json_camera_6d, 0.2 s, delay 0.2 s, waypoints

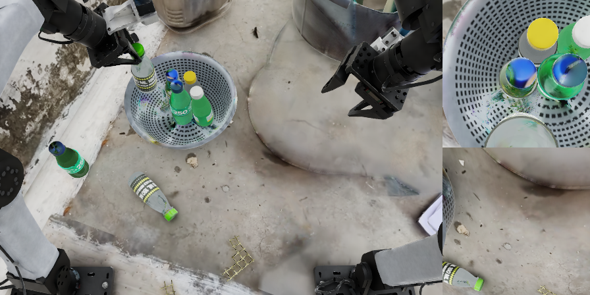R 208 -84 561, -37 28 89, 78 61 13, 62. L -174 -186 640, 45 13 88, 34 89 -31, 29. Camera 742, 1 -41 -91
{"right": {"position": [0.208, -0.084, 0.561], "rotation": [0.507, -0.741, 0.440, 0.779, 0.612, 0.134], "gripper": 0.062}, "left": {"position": [-0.174, -0.186, 0.640], "rotation": [0.825, -0.440, -0.356, 0.342, 0.889, -0.306], "gripper": 0.029}}

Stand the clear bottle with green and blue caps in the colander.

{"right": {"position": [0.239, -0.080, 0.551], "rotation": [0.434, -0.837, 0.334, 0.854, 0.500, 0.145], "gripper": 0.061}, "left": {"position": [-0.165, -0.171, 0.674], "rotation": [0.865, -0.398, -0.305, 0.269, 0.882, -0.387], "gripper": 0.024}}
